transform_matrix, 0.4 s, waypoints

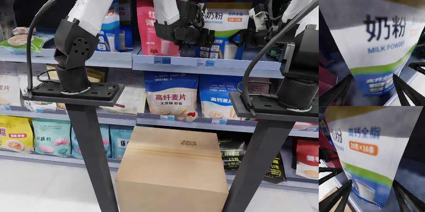R 438 -237 109, 79 57 -22, 57 -82 -7, 88. L 437 -90 106, 83 -51 -24, -51 -86 5, 88. Camera -362 3 282, 83 9 -56, 12 -99 1
right matrix: 0.221 0.574 0.789 0.438 0.075 -0.816 0.573 -0.237 0.972 -0.067 -0.223 0.109; gripper: 0.088
left matrix: 0.234 -0.509 0.829 0.437 -0.080 -0.859 -0.505 -0.090 0.969 0.052 -0.242 0.106; gripper: 0.088

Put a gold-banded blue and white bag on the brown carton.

right matrix: 0.218 0.593 0.775 0.445 0.092 -0.803 0.589 -0.232 0.972 -0.057 -0.230 0.106; gripper: 0.087
left matrix: 0.236 -0.559 0.795 0.441 -0.099 -0.828 -0.552 -0.103 0.967 0.052 -0.250 0.103; gripper: 0.087
